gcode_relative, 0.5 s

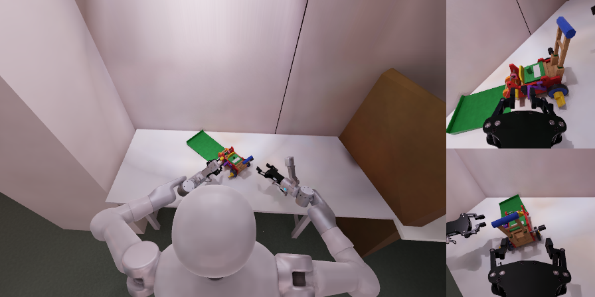R 532 -207 152, 75 63 -19, 55 -76 -35, 69. L 568 30 132, 77 -59 -24, -63 -64 -44, 25. Camera -122 -31 1109, 63 4 -78, 4 -100 -1

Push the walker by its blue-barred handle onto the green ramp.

T1 G91 G1 X5.5 Y29.1 Z-1.6 A-10.1 B-7.4 C5.4 S68.8
T2 G91 G1 X34.0 Y64.6 Z-17.6 A2.7 B-2.6 C0.8 S25.4
